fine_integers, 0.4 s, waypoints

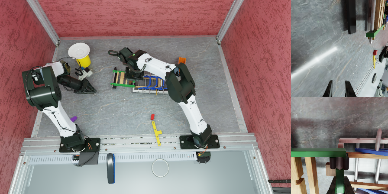R 363 30 62, 21 9 -97, -9 -99 -11, 12. L 286 257 62, -3 -70 -71, -18 -69 70, 18. Camera -195 -17 917, 46 -2 -89, -3 -100 0
36332,3016,6166,-30167,1514,-3139,1169,28616,25746,6211,23493,-2344,522,1770

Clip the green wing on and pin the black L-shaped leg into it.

36330,3015,6166,-30169,1501,-3141,0,23102,29768,7014,26207,-6221,-1374,3767
